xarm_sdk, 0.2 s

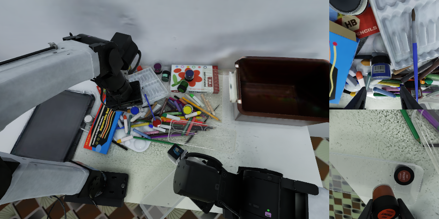R 38 -55 79, 6 27 -96, 79 -60 -12, 35. L 243 150 73, -6 -9 -99, 27 -96 7, 49. Camera 50 2 557, 36 8 -93, 8 -100 -5
right.set_servo_cartesian([37.7, -55.3, 78.6, -172.8, -14.1, 50.7])
right.set_gripper_position(310)
left.set_servo_cartesian([243.1, 149.8, 73.4, 175.9, 4.9, 15.3])
left.set_gripper_position(439)

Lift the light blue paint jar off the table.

right.set_servo_cartesian([35.3, -48.3, 67.6, -175.2, -8.7, 49.8])
right.set_gripper_position(220)
left.set_servo_cartesian([242.1, 151.3, 52.9, 178.0, 8.8, 13.1])
left.set_gripper_position(449)
